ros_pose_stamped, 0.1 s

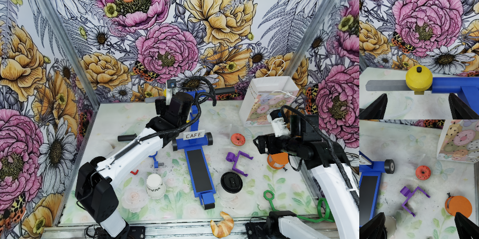R 275 -282 263, 66 12 -74, 18 -98 -1, 94. L 439 92 339, 96 14 -26, 15 -99 0, 84. Camera -109 72 860, 64 -2 -77, -3 -100 0
right_pose: {position: {x: 0.2749, y: -0.2825, z: 0.2633}, orientation: {x: -0.930, y: -0.083, z: -0.357, w: 0.035}}
right_gripper: {position: 0.0942}
left_pose: {position: {x: 0.4390, y: 0.0922, z: 0.3386}, orientation: {x: -0.790, y: -0.058, z: -0.608, w: 0.046}}
left_gripper: {position: 0.0841}

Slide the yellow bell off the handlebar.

right_pose: {position: {x: 0.2747, y: -0.2825, z: 0.2631}, orientation: {x: -0.930, y: -0.083, z: -0.356, w: 0.035}}
left_pose: {position: {x: 0.4485, y: 0.0926, z: 0.3351}, orientation: {x: -0.793, y: -0.058, z: -0.605, w: 0.051}}
left_gripper: {position: 0.0848}
